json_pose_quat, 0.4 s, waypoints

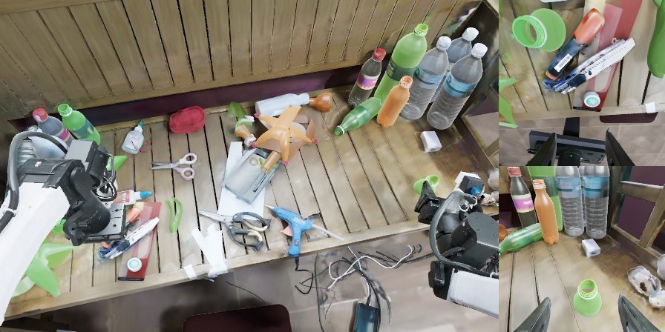R 429 -392 104, 96 -14 -24, -14 -99 0, 62. L 234 324 118, -5 -1 -100, 20 -98 0, 44. Camera 52 13 797, 49 5 -87, 11 -99 0
{"right": {"position": [0.429, -0.392, 0.104], "rotation": [0.044, 0.787, -0.056, 0.613], "gripper": 0.062}, "left": {"position": [0.234, 0.324, 0.118], "rotation": [0.001, 0.995, 0.101, -0.025], "gripper": 0.044}}

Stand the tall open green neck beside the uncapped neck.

{"right": {"position": [0.409, -0.337, 0.127], "rotation": [0.044, 0.770, -0.049, 0.634]}, "left": {"position": [0.305, 0.390, 0.108], "rotation": [0.011, 0.989, 0.086, -0.122]}}
